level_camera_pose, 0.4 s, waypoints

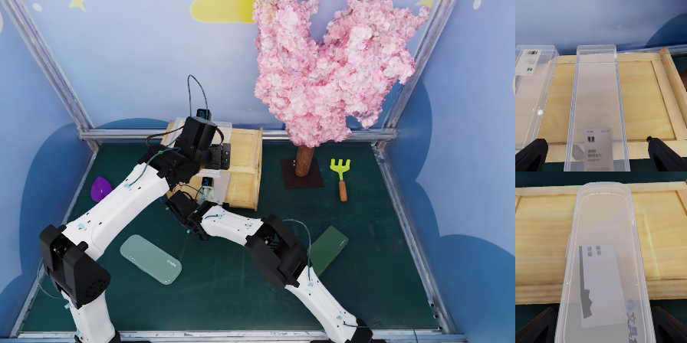R -148 852 537, 10 67 74, 99 0 -13, 91. L -129 611 568, 9 61 78, 99 0 -11, 92. Camera 890, 1 78 63, 100 -1 0
R463713384510567574599500487091 L468653392509561578599500489092

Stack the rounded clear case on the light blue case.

R463713384510567574599500487050
